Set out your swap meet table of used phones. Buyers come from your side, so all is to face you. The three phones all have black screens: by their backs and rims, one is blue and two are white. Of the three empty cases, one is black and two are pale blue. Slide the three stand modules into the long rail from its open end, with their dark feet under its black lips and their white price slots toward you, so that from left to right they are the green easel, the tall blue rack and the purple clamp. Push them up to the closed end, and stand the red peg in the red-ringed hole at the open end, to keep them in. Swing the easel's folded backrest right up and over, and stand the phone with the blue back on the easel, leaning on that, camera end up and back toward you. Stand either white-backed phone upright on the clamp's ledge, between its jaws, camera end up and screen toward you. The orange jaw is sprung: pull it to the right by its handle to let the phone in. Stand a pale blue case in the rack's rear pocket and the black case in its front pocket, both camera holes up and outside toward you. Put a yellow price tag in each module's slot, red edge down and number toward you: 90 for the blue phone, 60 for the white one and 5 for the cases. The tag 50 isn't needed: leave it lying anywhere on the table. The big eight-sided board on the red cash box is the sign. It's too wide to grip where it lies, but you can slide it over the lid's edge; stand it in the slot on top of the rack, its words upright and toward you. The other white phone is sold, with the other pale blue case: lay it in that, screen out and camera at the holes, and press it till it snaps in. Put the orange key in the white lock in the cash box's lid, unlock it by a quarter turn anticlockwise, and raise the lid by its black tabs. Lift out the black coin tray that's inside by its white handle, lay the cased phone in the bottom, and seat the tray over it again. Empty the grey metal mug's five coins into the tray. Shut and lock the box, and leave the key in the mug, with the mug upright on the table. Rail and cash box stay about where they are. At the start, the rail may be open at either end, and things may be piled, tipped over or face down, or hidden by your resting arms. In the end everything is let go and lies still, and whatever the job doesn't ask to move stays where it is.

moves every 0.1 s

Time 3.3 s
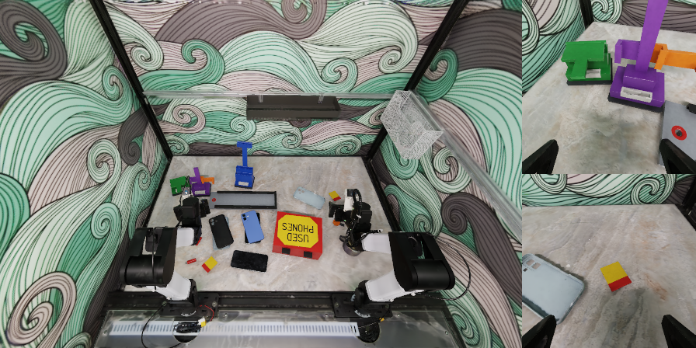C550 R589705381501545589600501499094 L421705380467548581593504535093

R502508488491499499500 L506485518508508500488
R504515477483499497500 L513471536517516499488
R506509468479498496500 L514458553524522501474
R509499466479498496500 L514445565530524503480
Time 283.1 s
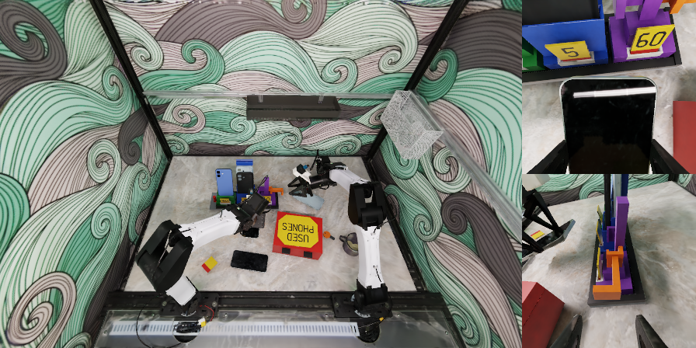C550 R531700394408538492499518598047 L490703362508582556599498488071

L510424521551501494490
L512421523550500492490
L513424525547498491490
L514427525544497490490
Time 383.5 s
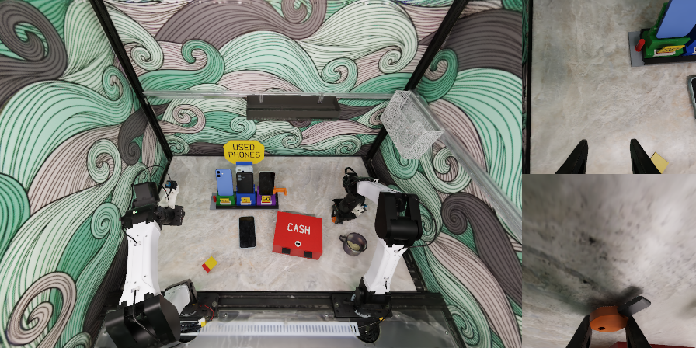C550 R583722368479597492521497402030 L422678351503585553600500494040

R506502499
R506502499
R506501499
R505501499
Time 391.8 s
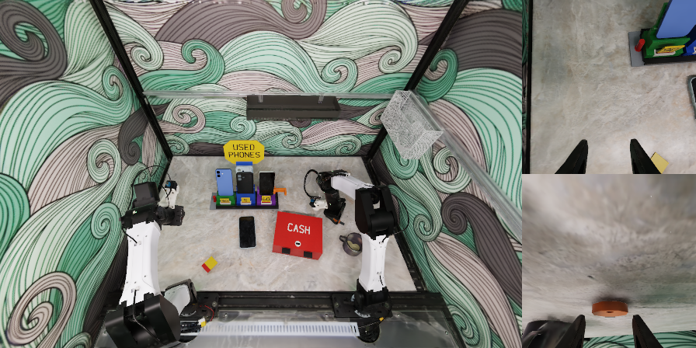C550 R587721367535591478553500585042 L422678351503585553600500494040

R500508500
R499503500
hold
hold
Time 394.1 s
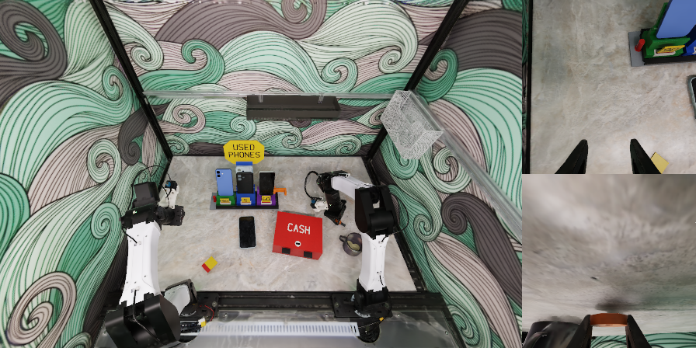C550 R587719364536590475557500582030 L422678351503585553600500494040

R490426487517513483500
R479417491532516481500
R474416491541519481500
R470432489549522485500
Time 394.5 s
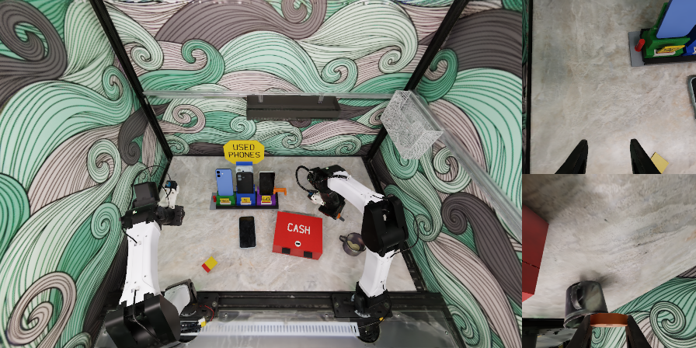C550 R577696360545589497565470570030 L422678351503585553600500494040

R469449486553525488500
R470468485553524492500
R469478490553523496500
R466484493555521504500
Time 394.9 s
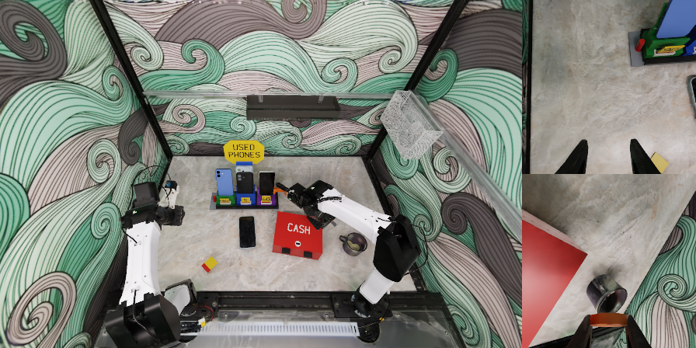C550 R565688350554580525570440540030 L422678351503585553600500494040

R461486495557519512500
R460485495557517523500
R459484495555514531500
R462483494551511533500
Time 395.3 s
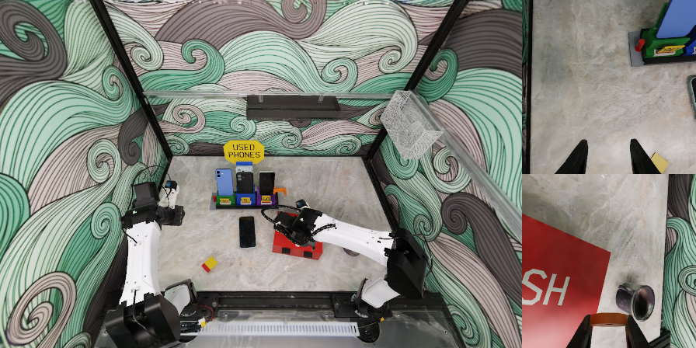C550 R553689342546571553582443506030 L422678351503585553600500494040

R464483494547509532500
R469486497539507526500
R474487499532506522500
R478486502527505519500
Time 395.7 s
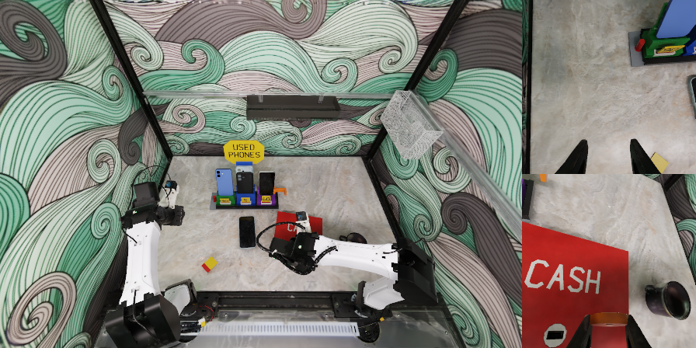C550 R545689336534562571592462489030 L422678351503585553600500494040

R480486503525504517500
R481487504523503517500
R480488503522502517500
R479489503521501518500
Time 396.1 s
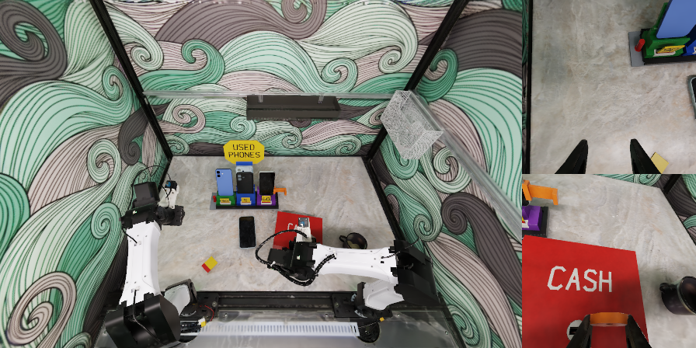C550 R541689334528556578596476483030 L422678351503585553600500494040

R478489503520500519500
R478492502519500519500
R478494502518500519500
R484497503515500513500
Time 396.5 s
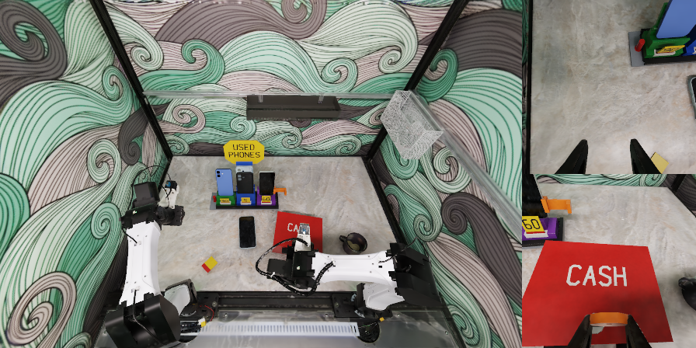C550 R538691332520552583598491482030 L422678351503585553600500494040

R490500503512499507500
R492497505510499504500
R492494506510499503500
R490490507510500504500
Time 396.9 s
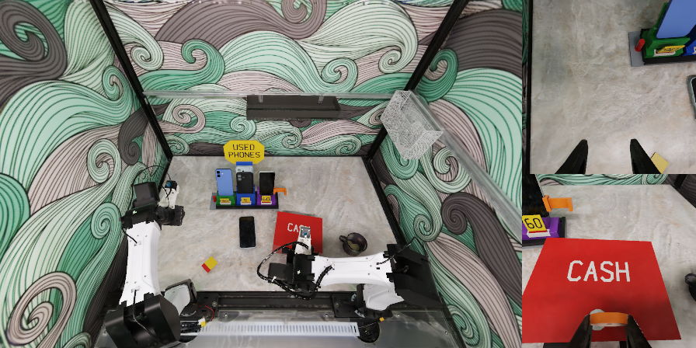C550 R538693331519551584598493482030 L422678351503585553600500494040

R491490507510500503500
R491490507509500503500
R491489507509499502500
R492489506508499502500
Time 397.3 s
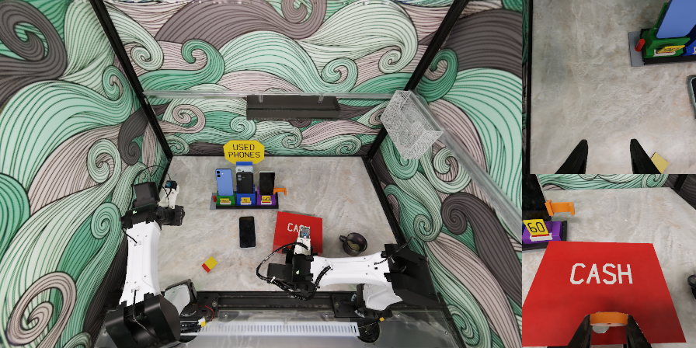C550 R537693332519548586598495482030 L422678351503585553600500494040

R494490505506499502500
R495493503504500501500
R497495502
R498497501
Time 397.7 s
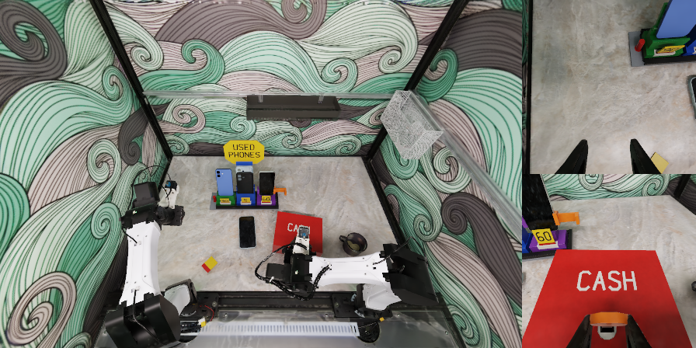C550 R535691333518544588598497482030 L422678351503585553600500494040

hold
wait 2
R501503500498499501500
R501506499496499501500
R501509499495499502500
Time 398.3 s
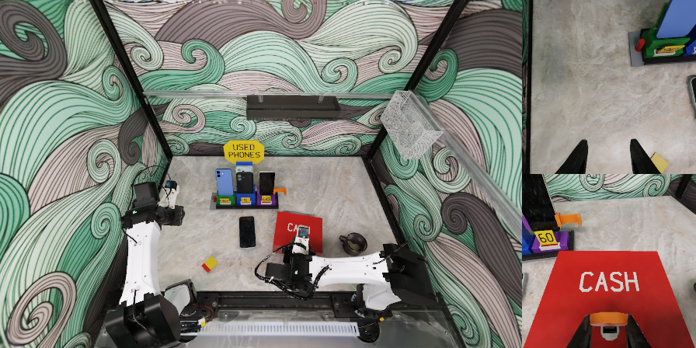C550 R534691333517544588598498482030 L422678351503585553600500494040

R503510499494499502500
R503510498494499501500
R504509497494499501500
R504508498495500501500
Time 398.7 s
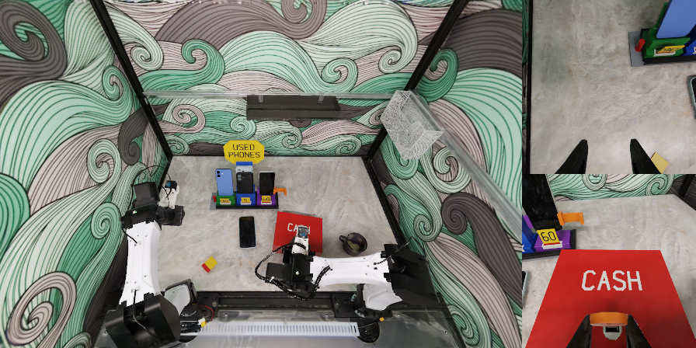C550 R534691333515544588599499483030 L422678351503585553600500494040

R504508498495500500500
R504508498495500500500
R504507498496500500500
R502505498497500501500
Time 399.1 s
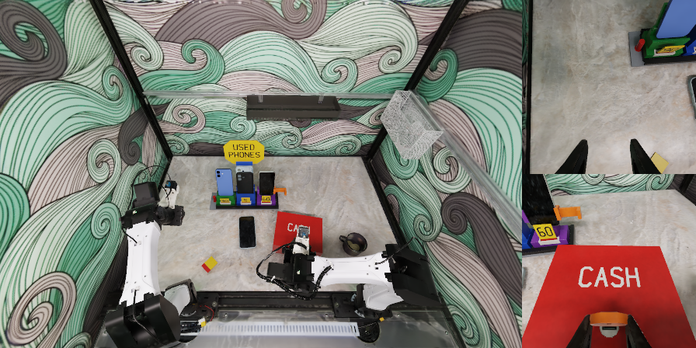C550 R535693333515547587599498483030 L422678351503585553600500494040

R501502499
hold
hold
hold
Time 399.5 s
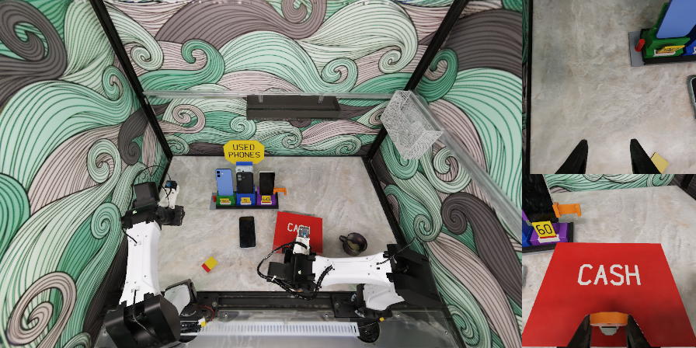C550 R535693332515549586599499484030 L422678351503585553600500494040

hold
R501502500
R501503500
R501505501
R500505501
R499503501
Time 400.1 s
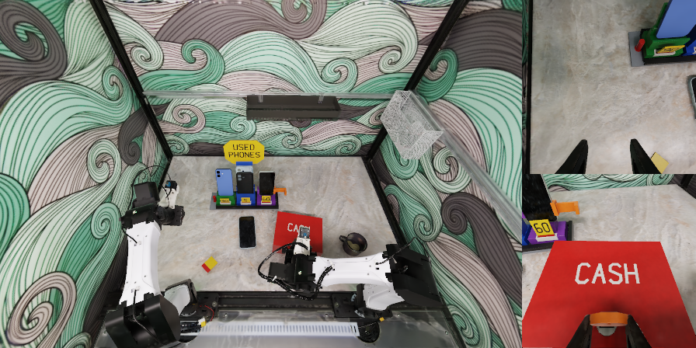C550 R536695332515549586599499483030 L422678351503585553600500494040

R499502501
hold
hold
hold
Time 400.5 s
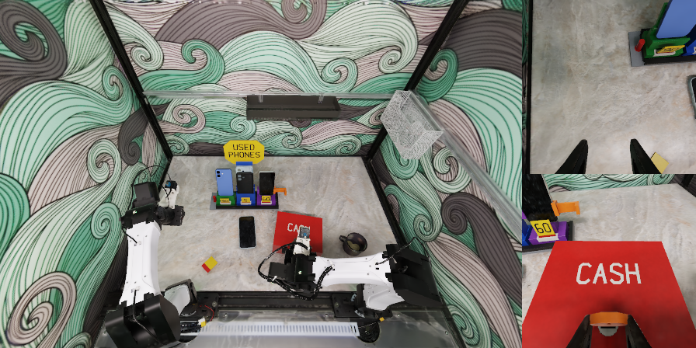C550 R535695333515549586599500484030 L422678351503585553600500494040

hold
R500504499
R499507499
R499509498
R499510498
R500510498
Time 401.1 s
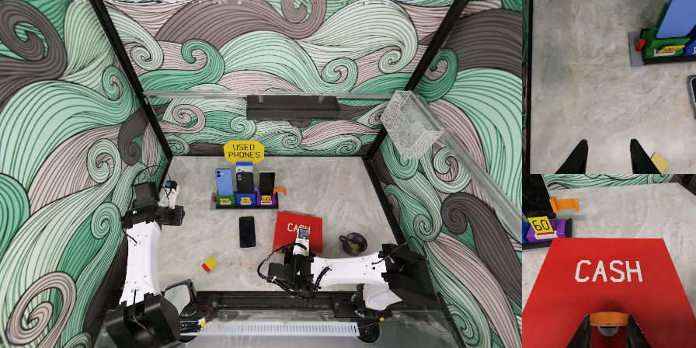C550 R535697333515549586599499483030 L422678351503585553600500494040

R500508498
R500506498
R501504498
R501503499
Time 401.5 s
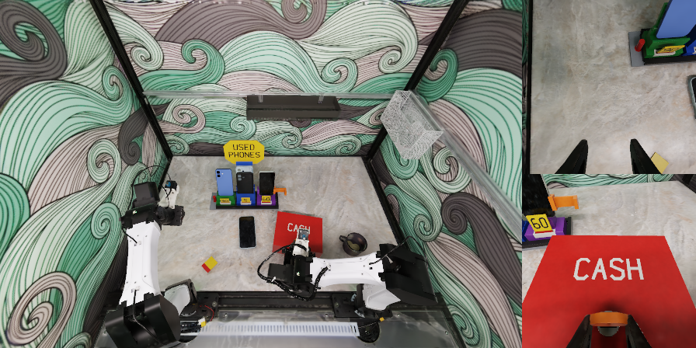C550 R535698333515549586599499483030 L422678351503585553600500494040

R501502499
R501502499
R501502499
hold
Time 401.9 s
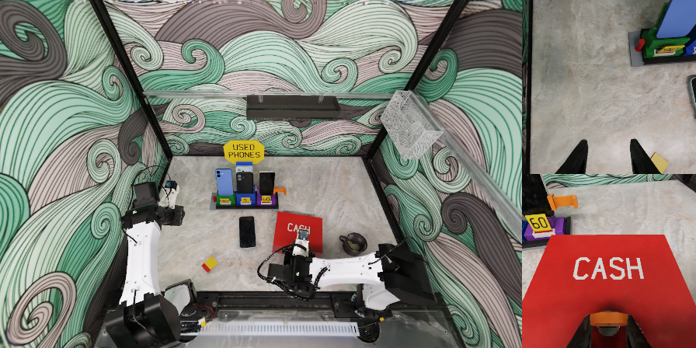C550 R535698333515549586598499483030 L422678351503585553600500494040

hold
hold
hold
hold
R495498501500495499500
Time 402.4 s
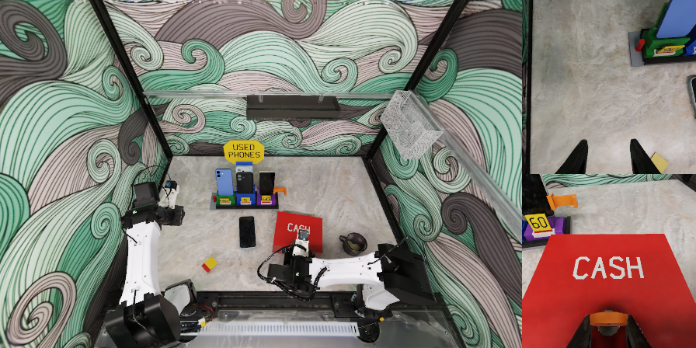C550 R535699333515548586599499483030 L422678351503585553600500494040

R489497502501491501500
R488495502501486502500
R486494502500484503500
R486493502500482504500
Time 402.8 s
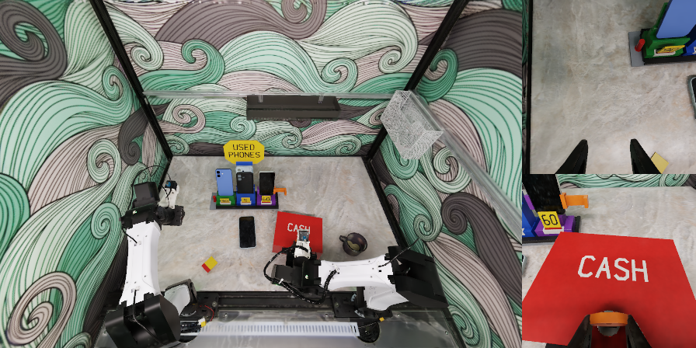C550 R535699333506547588600498494030 L422678351503585553600500494040

R484493501499481503500
R484492500499480503500
R484492499499479503500
R484492499499477503500
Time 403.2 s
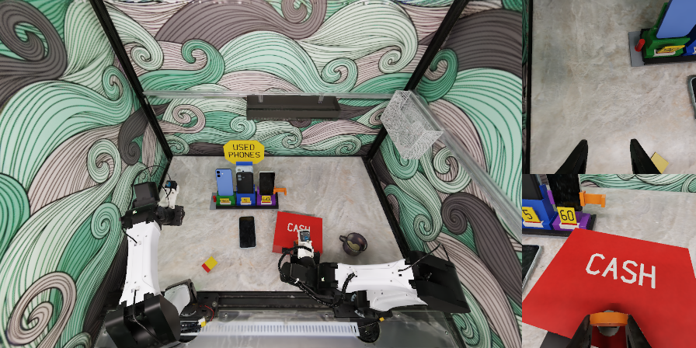C550 R535699332492547588599498511030 L422678351503585553600500494040

R484492498499475502500
R483492497499473501500
R483492496500472501500
R484493495500471501500
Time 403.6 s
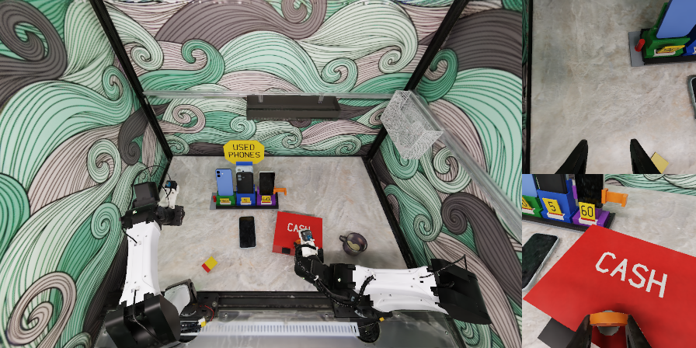C550 R535699332474548584595498530030 L422678351503585553600500494040

R485494494500470500500
R486495493500471500500
R487497492501472500500
R488497492501474500500
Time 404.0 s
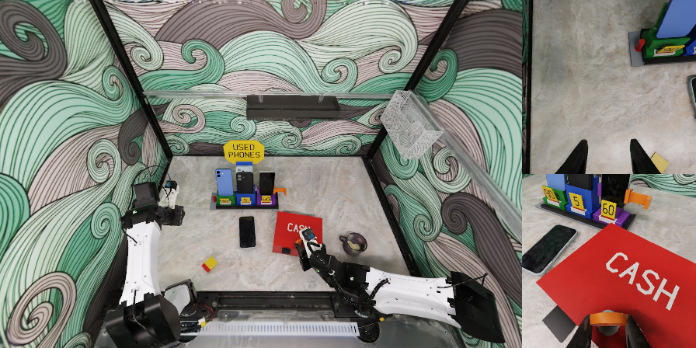C550 R535699332458549576587498549030 L422678351503585553600500494040

R489498492501475500500
R489498491500475500500
R489498491501476501500
R490498490501476501500
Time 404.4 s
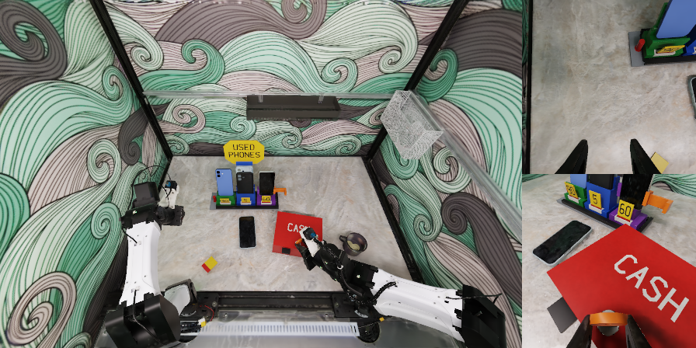C550 R535699332446549568578499563030 L422678351503585553600500494040

R490498490501477501500
R490497490501477501500
R491497490502477501500
R491496490502477502500
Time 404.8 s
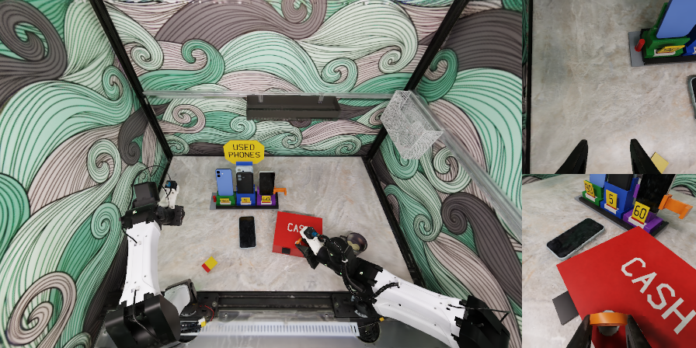C550 R535699332436549559568499574030 L422678351503585553600500494040

R491496489502477502500
R491495489503477502500
R491494489503477502500
R492494490503476502500
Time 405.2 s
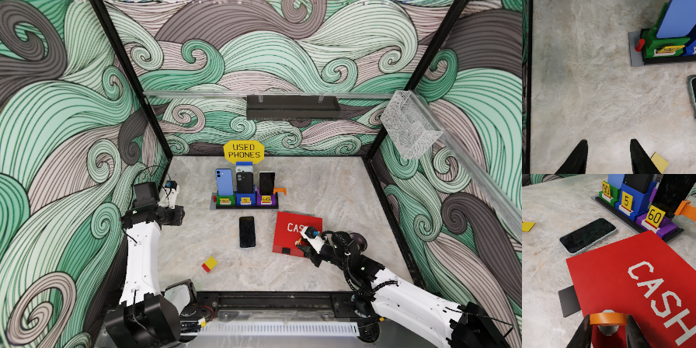C550 R535699332428548550556498583030 L422678351503585553600500494040

R493495490503476502500
R493495489502475502500
R494496488502475501500
R495497487502474501500
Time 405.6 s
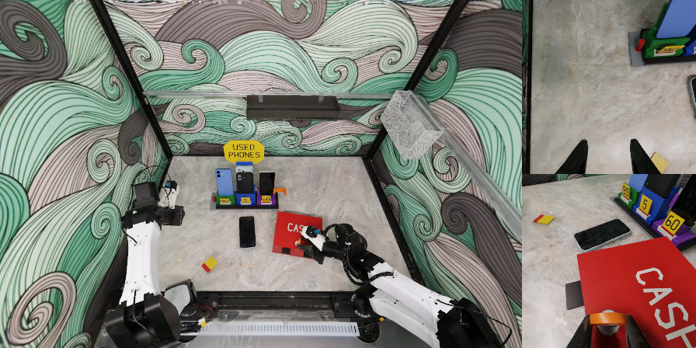C550 R535699332420548537541498591030 L422678351503585553600500494040

R496498486501474501500
R497498487501474502500
R498499488500474502500
R498498491500478501500
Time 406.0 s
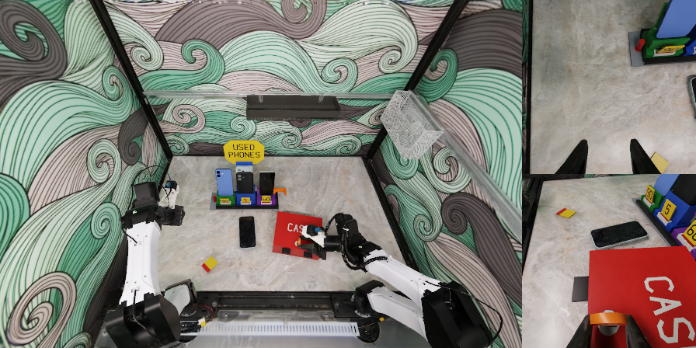C550 R535699332415548520522498597030 L422678351503585553600500494040

R499498494500482501500
R500498497501488500500
R501499500502493500500
R500499501502496500500
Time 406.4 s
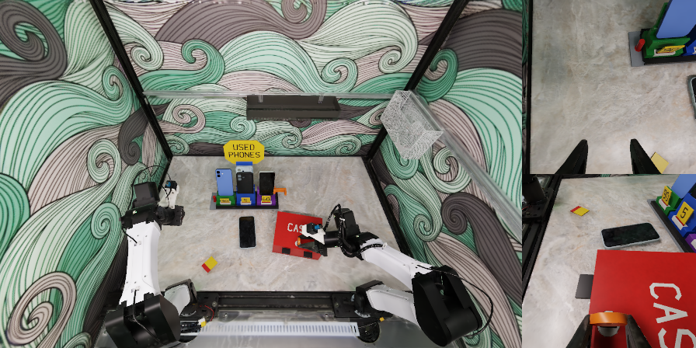C550 R535699332413549511512499599030 L422678351503585553600500494040

R500498502502498500500
R500497503502500500500
R500498501
R499499500501502500500
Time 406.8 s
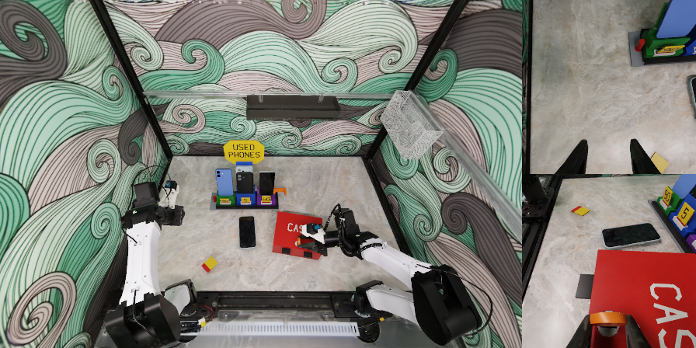C550 R535699332413549511512499599030 L422678351503585553600500494040

hold
R501498501
hold
hold
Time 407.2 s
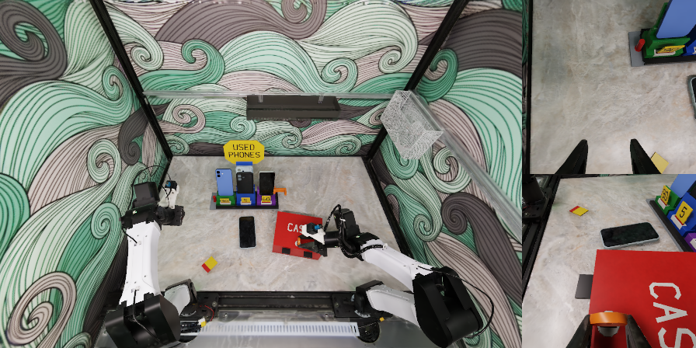C550 R535699332414549512513499599030 L422678351503585553600500494040

hold
hold
hold
hold
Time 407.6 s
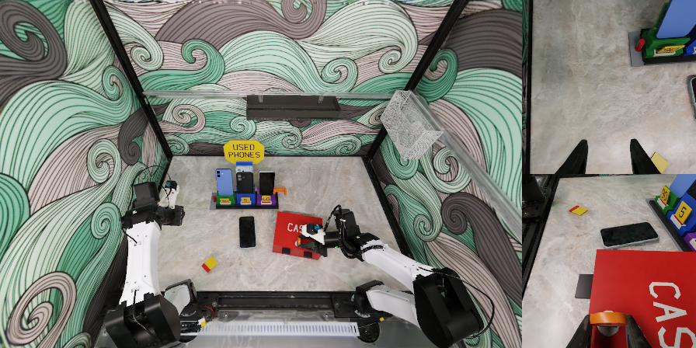C550 R535699332414549512513499599030 L422678351503585553600500494040

hold
hold
hold
R499499500501499501516
R499499500501499501516
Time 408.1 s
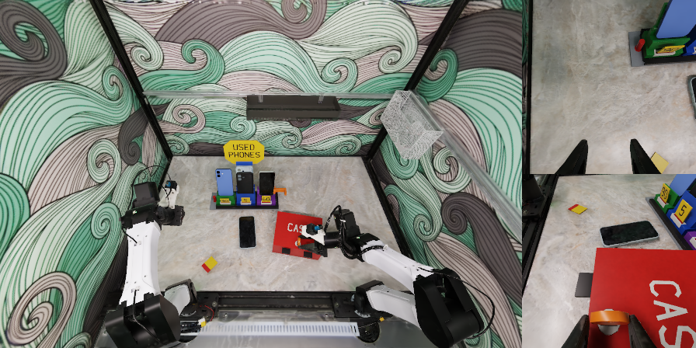C550 R535700332414550513514499599040 L422678351503585553600500494040

R498497500501499502510
R497494502502499502500
R497493502502499502500
R497493503502499502500
R498494503502499502500
R498494503502499502500
R497494502502499502500
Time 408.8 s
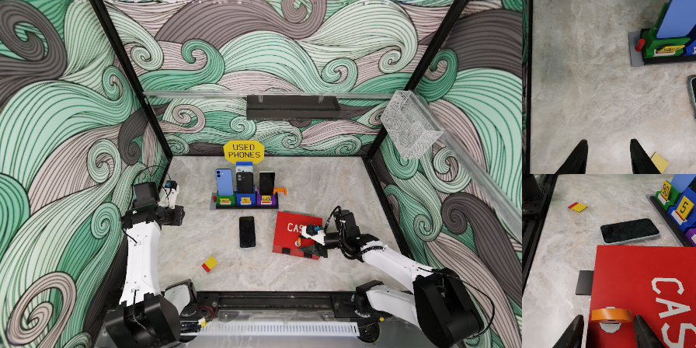C550 R535700332415550513514499599045 L422678351503585553600500494040

R497494502502499502500
R498495501
R499496501
R499497500
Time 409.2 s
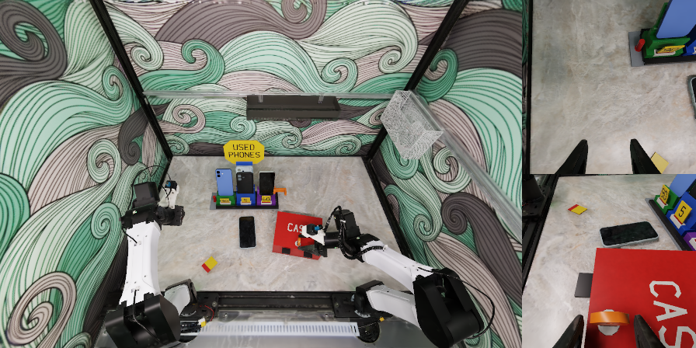C550 R535699332414549513514498599045 L422678351503585553600500494040

R499498500
hold
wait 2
R506497494497499499500 L509507489492492501500
R512495487495497499500 L518514478483485501500
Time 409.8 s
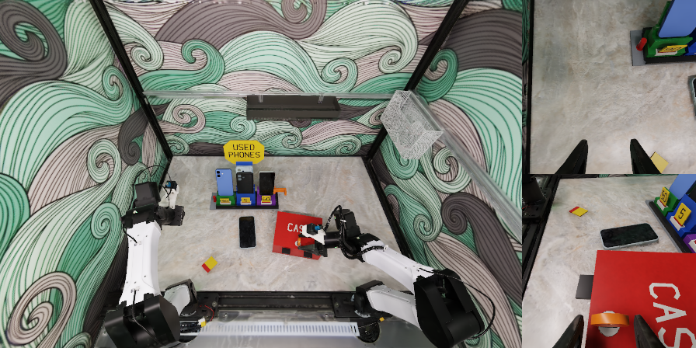C550 R535698332413548513513498599045 L424679350502586551600500496040

R516491486495497499500 L531516474480482504500
R518491486495498499500 L534515473481480507500
R518493486493500497500 L534511477488481511500
R519495487491501495500 L532508482493481514500
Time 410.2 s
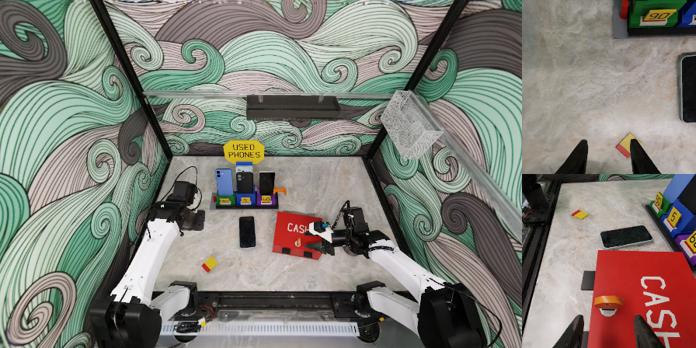C550 R540692332414549513515499599045 L440683344494593535600506502040

R522498490488508491500 L531505486501483515500
R526501493484514487500 L532505490507484515500
R530503497483521484500 L534503492516487511500
R534505502481527481500 L536505492522490509500
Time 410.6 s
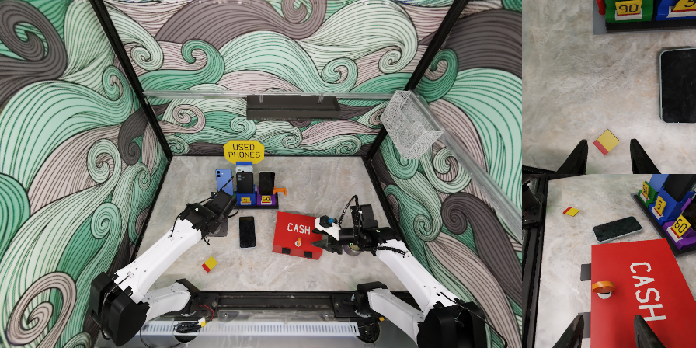C550 R547687332420556520527504596045 L457685340483590541599516505040

R535506504482530482500 L537509490526491506500
R536505506482532483500 L540511490529492505500
R537505507485533485500 L547514490533494502500
R537503508487535487500 L554514489537497499500
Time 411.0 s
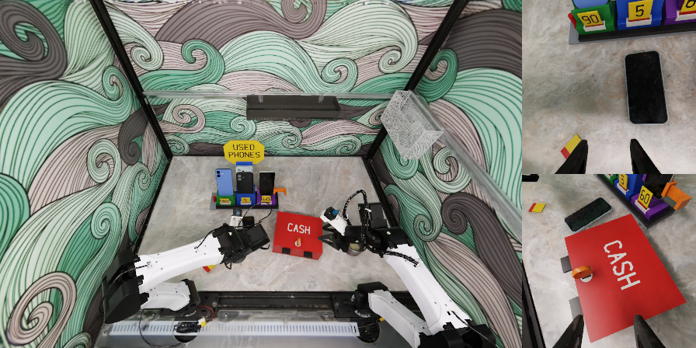C550 R555684335435568534553509584045 L476691333482577562598519504040

R537503508490536488500 L561517485540501495487
R537503508491536489500 L567518483542504491488
R537503509493536491500 L563519483540506489486
R537503509495536492500 L557518484537508488492
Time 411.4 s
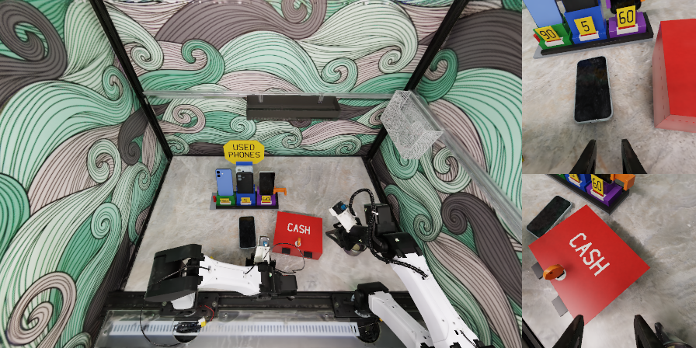C550 R563682338453573549578509562045 L498703324493554584599516498023

R532503507496532493500 L545510488530508488492
R528503506497528494500 L538503491524507489500
R523504505497522494495 L532497494520506490495
R521504505498518495495 L528497495518505492500
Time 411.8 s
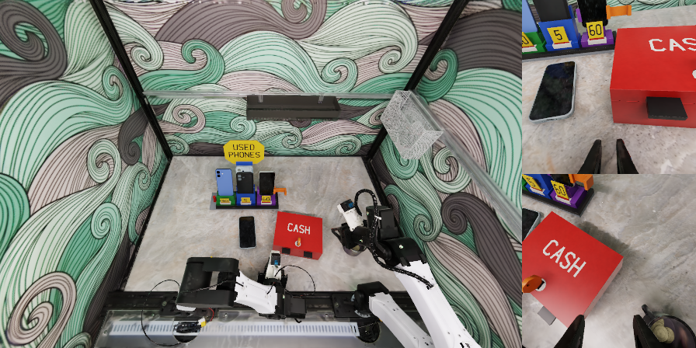C550 R569681339467575558590507542042 L511709320505537593600506493015

R520504504499517495500 L522499495517505494495
R519503504500516495500 L520499495516505496500
R519503504500516495500 L517498495515504497500
R519503505500516495500 L516497495514504497500
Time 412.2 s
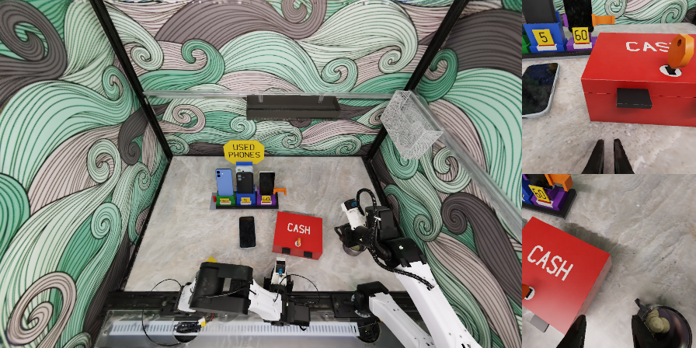C550 R572681340475575561595507531041 L517711318511528595599498489011

R519504505500517495500 L514497496513503499500
R519504505500517495500 L511497496512503500500
R520503505501517495500 L509498497511503501500
R521504505501517495500 L506498497511503502500
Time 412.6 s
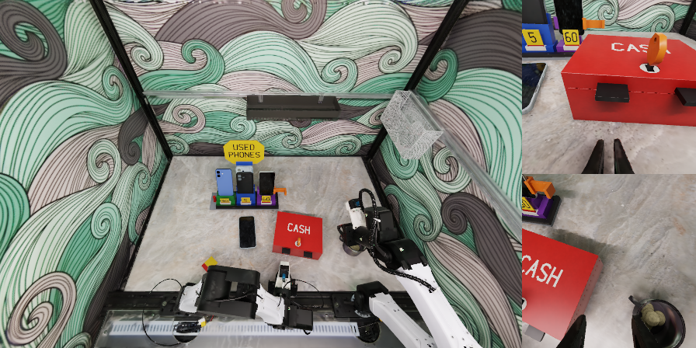C550 R575681340483575564598506518041 L522712317516523596599493486011

R520504505501517495495 L502498498510502504500
R520504505501517494495 L496501499509501507500
R520505505501517494500 L493501499508501508500
R521505505501517494500 L492499500508500508500
